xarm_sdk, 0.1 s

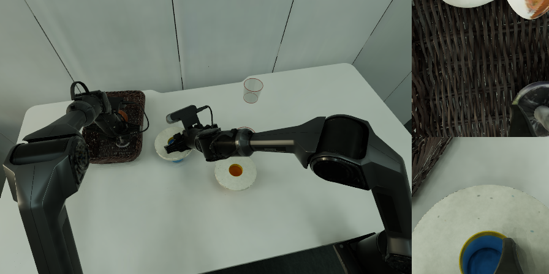R 427 66 98, 66 22 -71, 30 -95 -2, 43. L 500 274 50, 19 -4 -98, -23 -97 -1, 40. Camera 1 96 711, 55 -13 -83, -22 -98 0
right.set_servo_cartesian([427.4, 65.8, 98.1, -178.3, -44.5, 16.3])
right.set_gripper_position(370)
left.set_servo_cartesian([500.3, 273.6, 50.0, -179.6, -11.0, -13.1])
left.set_gripper_position(343)

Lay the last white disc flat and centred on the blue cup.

right.set_servo_cartesian([427.5, 65.9, 98.1, -178.3, -44.5, 16.3])
right.set_gripper_position(541)
left.set_servo_cartesian([500.3, 273.7, 50.1, -179.6, -11.0, -13.1])
left.set_gripper_position(37)
